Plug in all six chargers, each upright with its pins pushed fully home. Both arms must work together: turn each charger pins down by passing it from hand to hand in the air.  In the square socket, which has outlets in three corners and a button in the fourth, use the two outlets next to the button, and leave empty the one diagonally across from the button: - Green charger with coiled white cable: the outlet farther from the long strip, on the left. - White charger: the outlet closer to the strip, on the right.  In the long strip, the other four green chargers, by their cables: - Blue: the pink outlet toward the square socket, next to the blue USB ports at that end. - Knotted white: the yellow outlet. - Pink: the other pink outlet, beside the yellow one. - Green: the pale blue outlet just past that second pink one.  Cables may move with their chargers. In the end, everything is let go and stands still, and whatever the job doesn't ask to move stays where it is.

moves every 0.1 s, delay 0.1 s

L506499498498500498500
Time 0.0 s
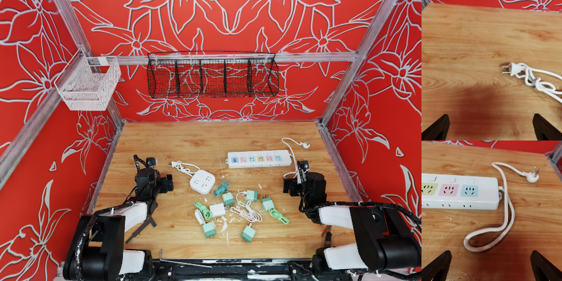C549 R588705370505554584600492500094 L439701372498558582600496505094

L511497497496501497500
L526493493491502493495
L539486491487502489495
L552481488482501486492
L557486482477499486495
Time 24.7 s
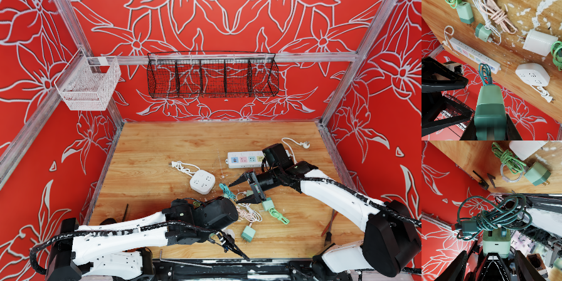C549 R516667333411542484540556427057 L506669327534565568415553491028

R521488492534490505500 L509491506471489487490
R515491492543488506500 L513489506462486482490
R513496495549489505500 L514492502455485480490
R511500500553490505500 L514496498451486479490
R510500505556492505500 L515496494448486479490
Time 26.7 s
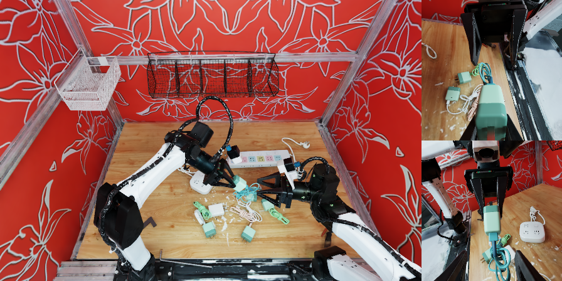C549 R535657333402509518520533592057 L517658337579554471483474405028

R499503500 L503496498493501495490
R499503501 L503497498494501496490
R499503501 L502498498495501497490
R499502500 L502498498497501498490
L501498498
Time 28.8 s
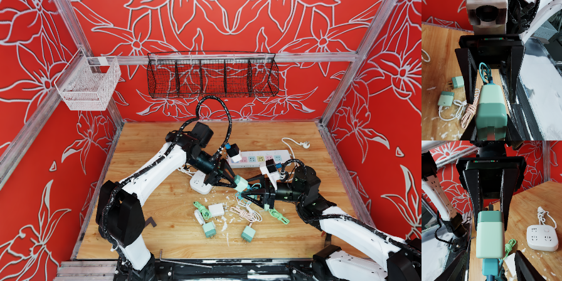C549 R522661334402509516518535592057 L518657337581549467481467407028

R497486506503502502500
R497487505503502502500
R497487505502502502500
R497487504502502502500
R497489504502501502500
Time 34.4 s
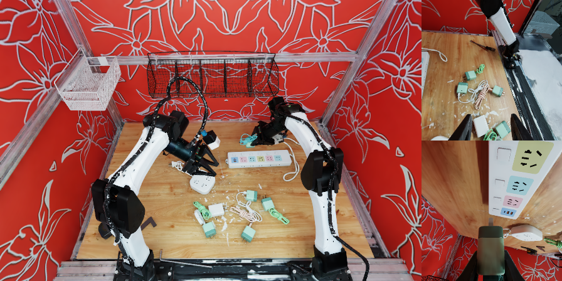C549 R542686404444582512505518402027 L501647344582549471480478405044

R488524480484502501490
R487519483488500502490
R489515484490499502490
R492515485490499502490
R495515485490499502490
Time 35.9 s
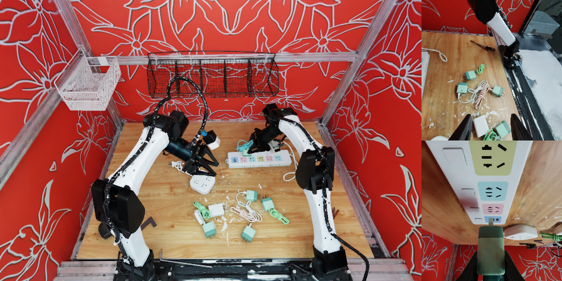C549 R539693399443582499502500400027 L501647344582549471480478405044

R500498502
R500498502
R500498502
R500498502
R500498502
R500499502
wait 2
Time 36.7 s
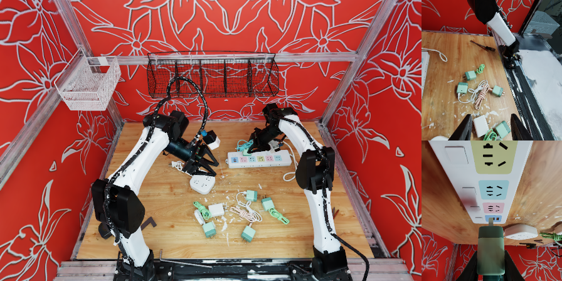C549 R539693400443582500502501400027 L501647344582549471480478405044

hold
R500502501
R500503501
R499506501
R498508501499499500490
R497512500
R497514499497498499490
R497510498
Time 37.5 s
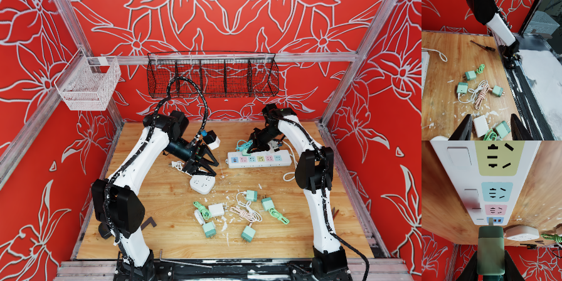C549 R538695400443582500502501400027 L501647344582549471480478405044

R497508499
R498507497
R499506497
R499509498
R499511497
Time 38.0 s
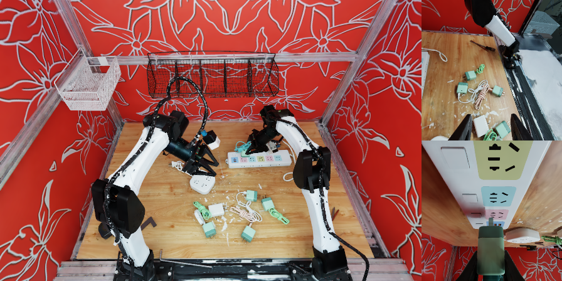C549 R537697401443582498503500400027 L501647344582549471480478405044

R499510497
R499509497
R500506498
R500505498
R501505497
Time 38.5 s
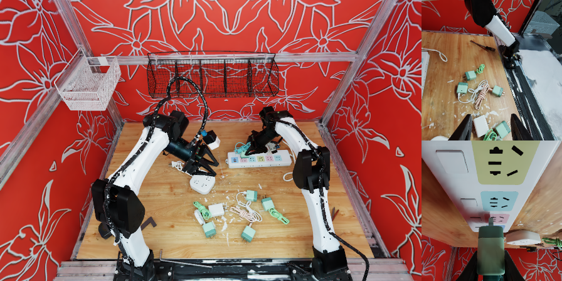C549 R537698401443582498503500400027 L501647344582549471480478405044

R501505497
R501505497
R501504497
R500502498
R501502498
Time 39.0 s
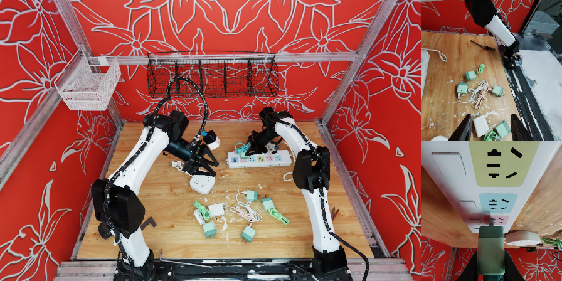C549 R537699401443582498503500400027 L501647344582549471480478405044

R501502498
R501502498
R501502498
R501502498
R501502498
R501502498
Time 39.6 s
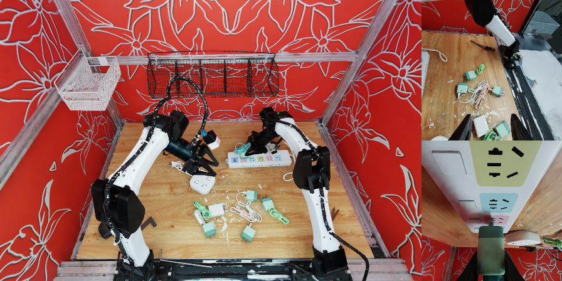C549 R536699400443582498504500400027 L501647344582549471480478405044

R501502498
R501502498
R501503497
R501503496
R500503496
R499504496
R499504496
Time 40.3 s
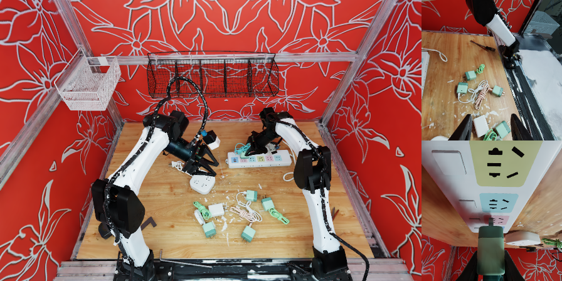C549 R536699400443582499504501400027 L501647344582549471480478405044

R498504496
R497505496
R496505496497499499490
R496505496
R495505496
R495505497
R496505497
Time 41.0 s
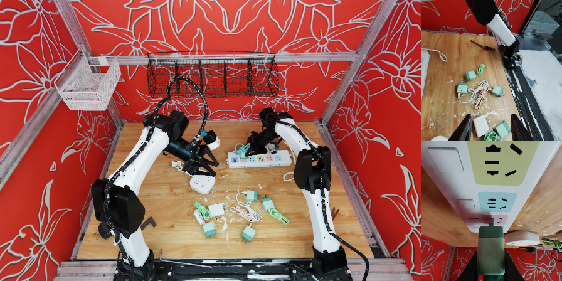C549 R536699400443582499504501400027 L501647344582549471480478405044

R497505498
R497505498
R497505498
R497505499
R498504499
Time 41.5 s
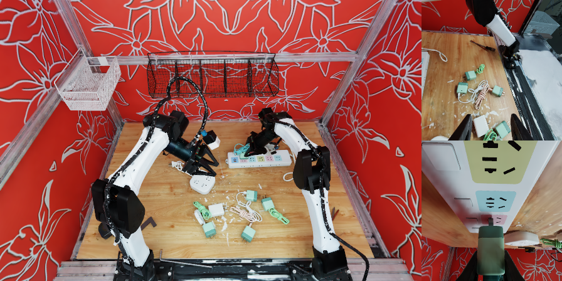C549 R535700399444583497505500400027 L501647344582549471480478405044

R499497500
R500490502
R500490502
R500490503
R500491502
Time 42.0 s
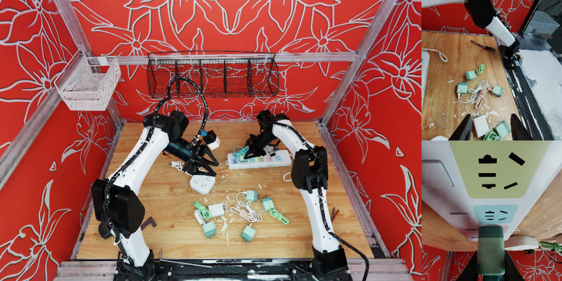C549 R535703399445583495505497400027 L501647344582549471480478405044

R500491502
R499493503
R500493503
R500499503
R500504503
R501505503
R502504504
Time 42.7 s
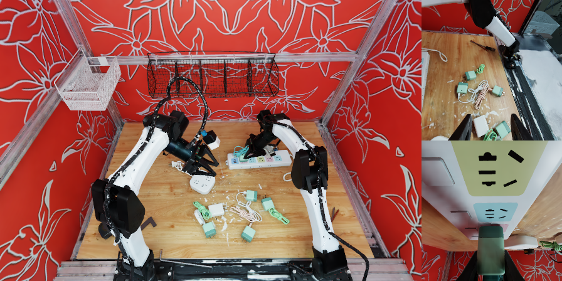C549 R535703399444583495505497400027 L501647344582549471480478405044

R502503504
R503503504503499501490
R503503504
R502503504
R502503504
R502503504
R502503504
R501503503
R500503503
